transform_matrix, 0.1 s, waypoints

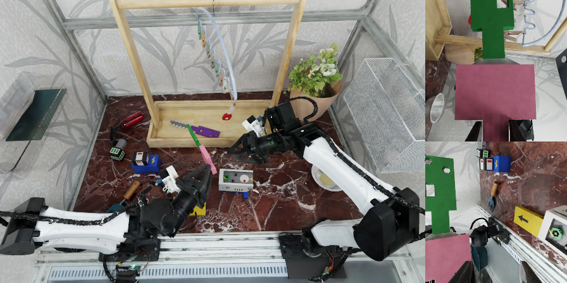R 229 -56 240, 2 86 -52, 2 -52 -86, 43. L 155 28 278, 83 -56 3, 5 13 99, 24. Camera -145 2 867, 56 1 -83, -2 -100 -3
right matrix: 1.000 0.019 0.020 0.229 -0.007 -0.517 0.856 -0.056 0.027 -0.856 -0.516 0.240; gripper: 0.043
left matrix: 0.562 0.052 0.826 0.155 0.816 0.130 -0.563 0.028 -0.137 0.990 0.031 0.278; gripper: 0.024

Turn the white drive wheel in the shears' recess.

right matrix: 0.999 -0.043 0.003 0.218 -0.035 -0.784 0.619 -0.071 -0.024 -0.619 -0.785 0.201
left matrix: 0.470 0.079 0.879 0.173 0.882 -0.087 -0.464 0.061 0.040 0.993 -0.111 0.275; gripper: 0.000
